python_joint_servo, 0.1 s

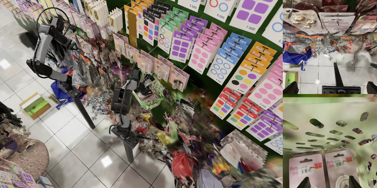R joints 26 90 55 -29 37 41, 354 -248 905, 57 -38 -72, -44 -89 12, 53. L joints 22 64 91 -91 9 19, 195 362 1111, 47 2 -88, 2 -100 -1, 93. Camera -260 -670 2002, 42 34 -84, 63 -78 0
right.servo_j([0.454, 1.573, 0.953, -0.504, 0.641, 0.714])
right.gripper.move(0.053)
left.servo_j([0.389, 1.109, 1.584, -1.582, 0.160, 0.335])
left.gripper.move(0.093)

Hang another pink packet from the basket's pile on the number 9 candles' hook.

right.servo_j([0.471, 1.638, 0.983, -0.522, 0.629, 0.780])
